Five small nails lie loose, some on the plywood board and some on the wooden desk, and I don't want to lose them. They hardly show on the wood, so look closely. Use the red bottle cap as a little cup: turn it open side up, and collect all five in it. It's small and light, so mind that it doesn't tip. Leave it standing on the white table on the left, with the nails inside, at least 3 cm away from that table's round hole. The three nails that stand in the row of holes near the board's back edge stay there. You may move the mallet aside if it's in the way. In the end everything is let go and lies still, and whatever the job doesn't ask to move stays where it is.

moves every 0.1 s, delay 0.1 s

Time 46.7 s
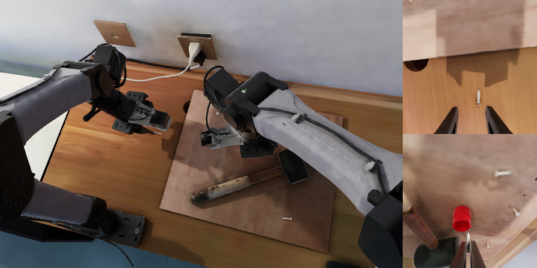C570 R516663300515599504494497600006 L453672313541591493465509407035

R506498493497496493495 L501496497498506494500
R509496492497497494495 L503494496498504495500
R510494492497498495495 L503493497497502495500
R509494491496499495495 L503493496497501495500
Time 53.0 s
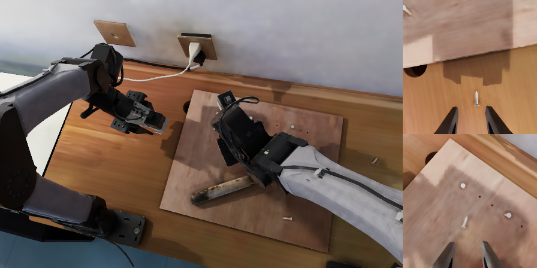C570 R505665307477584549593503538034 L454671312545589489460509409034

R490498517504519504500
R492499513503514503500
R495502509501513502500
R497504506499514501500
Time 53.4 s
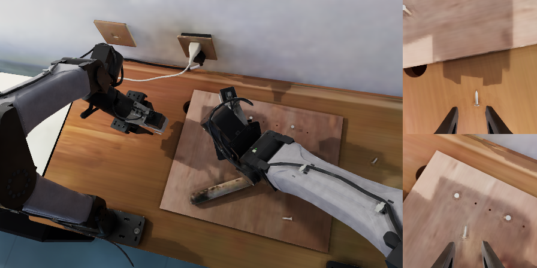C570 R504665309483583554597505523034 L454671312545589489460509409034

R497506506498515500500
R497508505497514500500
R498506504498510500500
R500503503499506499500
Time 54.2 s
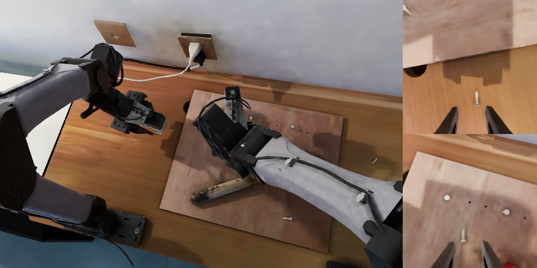C570 R504668310491585552600507507034 L454671312545589489460509409034

R497500504
R498500502
hold
hold
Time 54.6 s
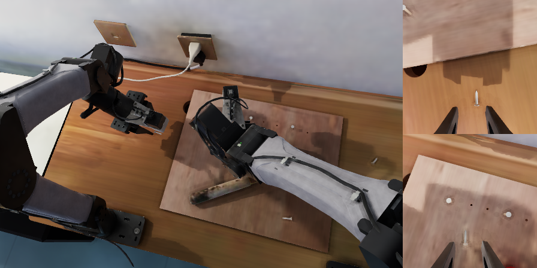C570 R503668311492584553600506506034 L454671312545589489460509409034

hold
hold
R497506498498499499500
R495512496497499498500
R495516496497498497500
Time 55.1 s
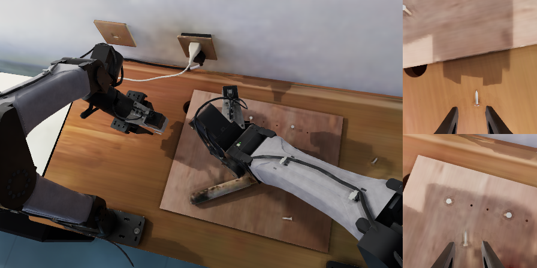C570 R503668311492584553600506506034 L454671312545589489460509409034

R498517496497499497500
R500513497497499498500
R501509499
R500506500499500499500
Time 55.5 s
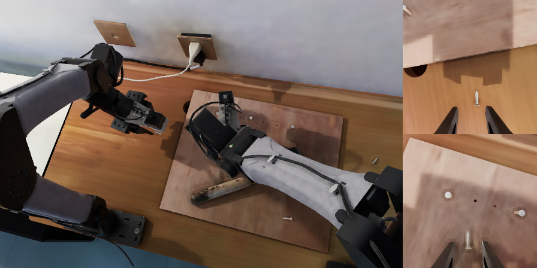C570 R502674310494586551600502507034 L454671312545589489460509409034

R500506500499500499500
R500505500
R501504500
R501504499
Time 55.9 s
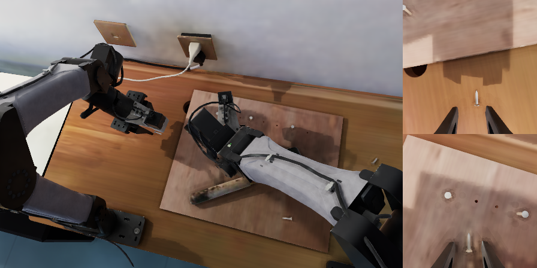C570 R502674310495586550600502507034 L454671312545589489460509409034

R501504499
R502504499
R502504499
R502504499
R502504499
R502504499
R502504498
R502504499499500499467
R501504499499500499467
R502504498498499499487
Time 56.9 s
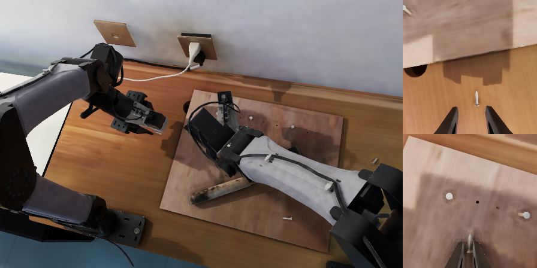C570 R501674310495586551600502507010 L454671312545589489460509409034

R503504498498500499495
R503504498498500499495
R502503498498499499495
R502494498500499501495
R501485498502499503495
R502472496496496502495
R505461494490493501495
R510451489483489501495
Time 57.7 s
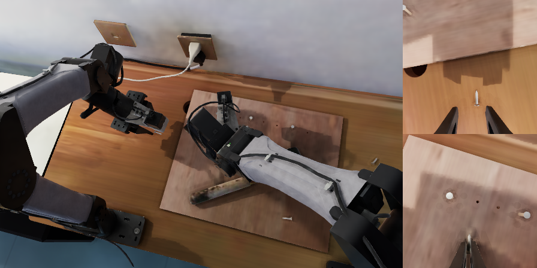C570 R502674309495587548600501508006 L454671312545589489460509409034

R515444488480487501495
R521447482479486501495
R525451474478484500495
R519461474484487501495
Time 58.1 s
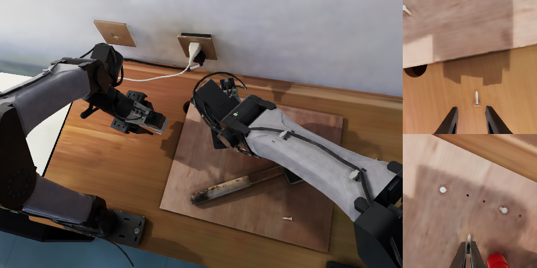C570 R507667308495596529599500516006 L454671312545589489460509409034

R518467474485488501495
R517470476487489502495
R516470481488489503495
R512471487493492504495
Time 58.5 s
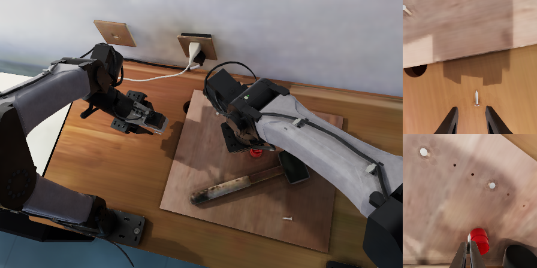C570 R514665302499600510597499526006 L454671312545589489460509409034

R507477490494493504495
R503481491495493504495
R502483493496494504495
R502487495496495503495
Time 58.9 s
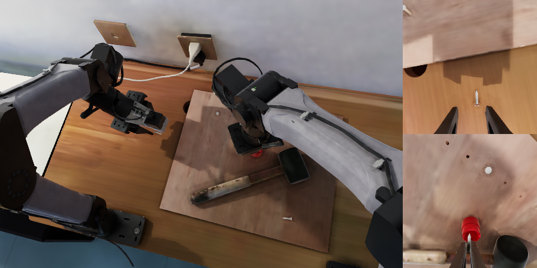C570 R517664299500600501595500532006 L454671312545589489460509409034

R503490495495495502495
R503492496495495502495
R503495495494496502495
R502494495495497502495
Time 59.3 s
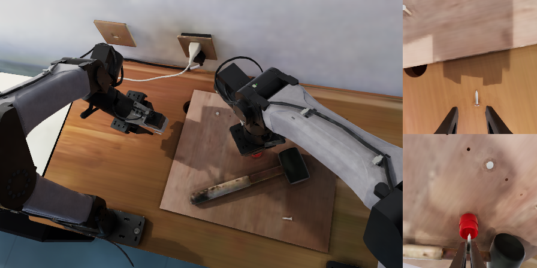C570 R518665298501600497594500535006 L454671312545589489460509409034

R500491497497498503495
R498488498499498504495
R498487499499499504495
R498487499500499504495
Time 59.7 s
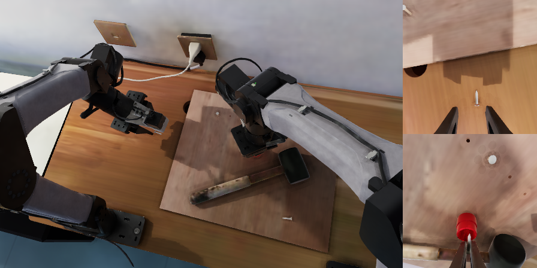C570 R519666297502600494593500537006 L454671312545589489460509409034

R498487499500500504495
R498488499500500503495
R498489500
R499490500
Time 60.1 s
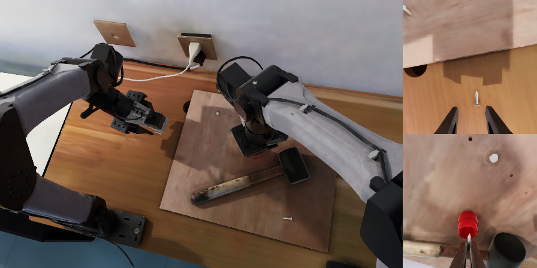C570 R519665297501600492593502537006 L454671312545589489460509409034

R500493500
R500494500
R500494500
R500495500
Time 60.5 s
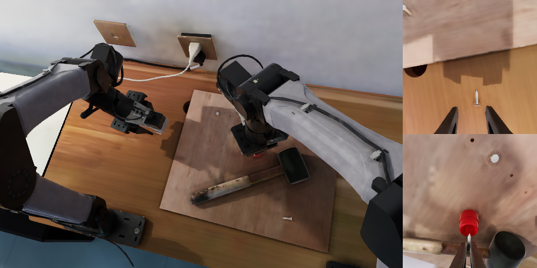C570 R518664297500600492593503537006 L454671312545589489460509409034

R500497500
hold
hold
R501502500
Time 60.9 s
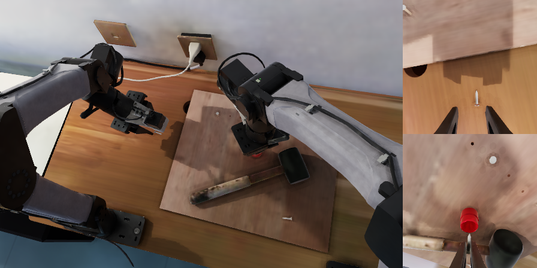C570 R518662297499600493593503537006 L454671312545589489460509409034

R501502500
R501502500
R500502500
R500502500
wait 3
R501502500 L499506497497500500500
R501503501 L498512495494500500500
R501503501 L498516494492500501500
R501503501 L498520494490499501500
R501503501 L498519495491500501500
R501503501 L499515498492500501500
R501503501 L499513500494500500500
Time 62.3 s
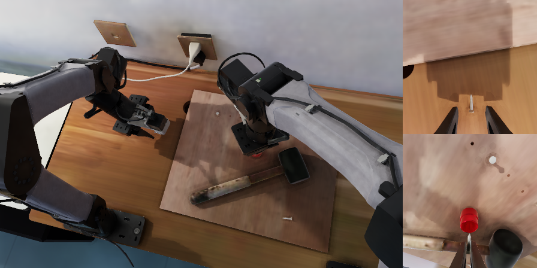C570 R518662297499600493593503537006 L453675311544588483460502408034

R501503501 L499512501494500500500
R501511501497500498495 L499508503496499500500
R501519500495500497495 L499506503
R500519500495500497495 L499506502
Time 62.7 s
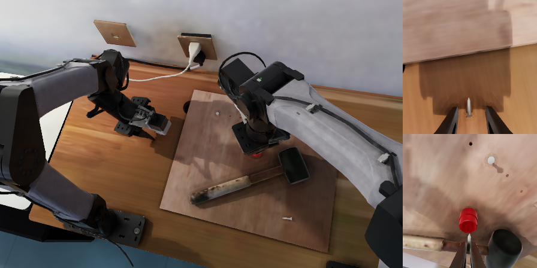C570 R519663297499600493593503537006 L453677310544587480460499408034

R499515500497500498495 L499506502
R498507501 L499506502
R498503501 L499506502
R498503501500500500514 L498506502
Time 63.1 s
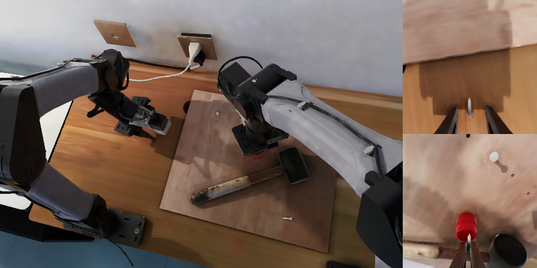C570 R519667297502599490593502537006 L454677310545587479460499408034

R498503501500500500509 L498506500
R498503501500500500506 L497506500
R498503501 L497506500
R498503501 L497506500
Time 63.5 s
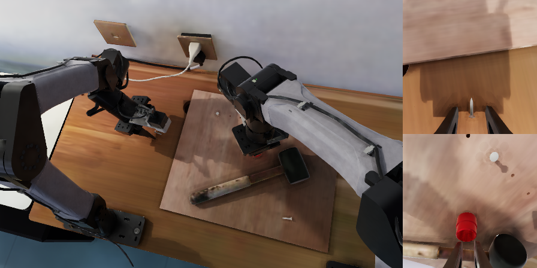C570 R519667297502599490593502537016 L454677311546586479461498408034

R498502501 L497506500
R498501501 L497506500
R498500502 L497506500500501502466
R498500502 L497506500500501502466
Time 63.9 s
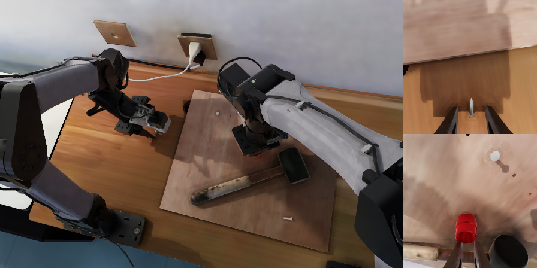C570 R519667297502599489593502537016 L454677311546586479461498408024

R498499502 L496506497499501503488
R498499502 L496506496498501503494
R499499502 L496506496498501503494
R499499502 L496506496499501503494
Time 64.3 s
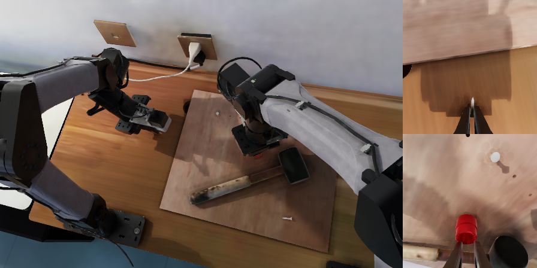C570 R519667297502599489593502537016 L454677312546586479461499408006

R499490501502500502500 L496506496499501503494
R499482501504500503500 L496506496499501503494
R511475499507506504519 L496506496499501503494
R522467498511512506519 L496506496499501503494
R536467496514518506510 L496506496499501503494
R544471497515522506500 L496506496499501503494
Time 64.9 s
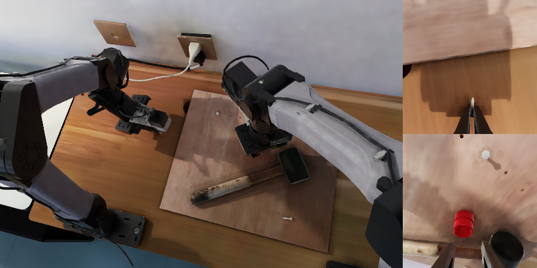C570 R522664297499600494595503533033 L454677312546586479461499408006

R532482500512518504500 L496506496499501503494
R533490500512518503500 L496497497503501502494
R536494500513519502500 L496488497507501502494
R531494498511515501500 L496488497507501502494
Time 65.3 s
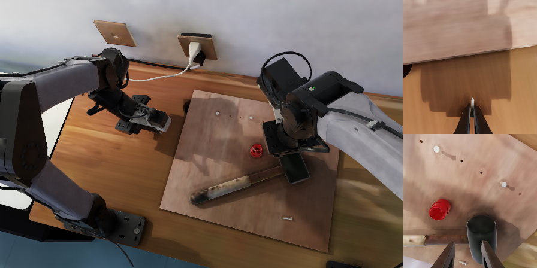C570 R533659295494600504599506515033 L454677312546586480461499408006

R535490502513517501500 L506477495507503504494
R536491504515518501500 L517468495507504505494
R533494500512516500500 L518469494505504505494
R533494500512516499500 L525469492505505507494
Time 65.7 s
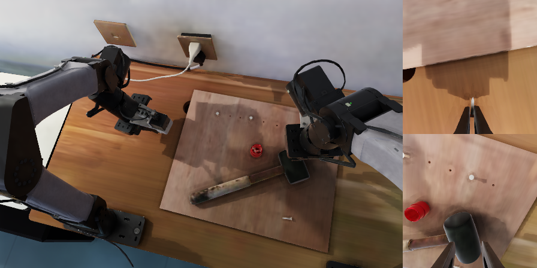C570 R544659294494599512600506500033 L456673311542589483458503409006

R530494503514515499500 L529472491506504510494
R534497500513516499500 L534474489506505512494
R537497501514517498500 L537474488508505512494
R537496502514517498500 L536476491509504512494
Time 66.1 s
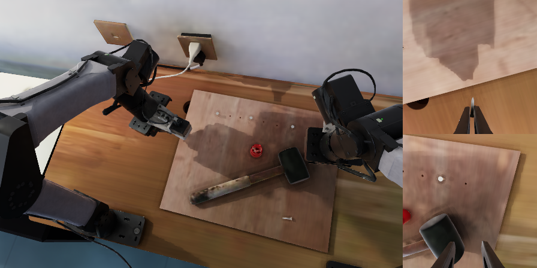C570 R553659292496598520599507486033 L467668308531594484449503414006

R536497502514517498500 L534478492509503512494
R536498502514517497500 L535480492509503512494
R536499501514517496500 L535484492509503513494
R536500501514517496500 L534489491508503514494
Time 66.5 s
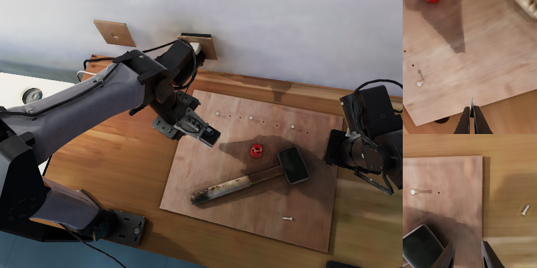C570 R564660291501596528596507472033 L480663305520598491441505420006

R537501501514518496500 L533492491509503514494
R537501502515518495500 L533491492510504514494
R536501503515517495500 L533490492511504513494
R535503503515517494500 L534491492511504512494
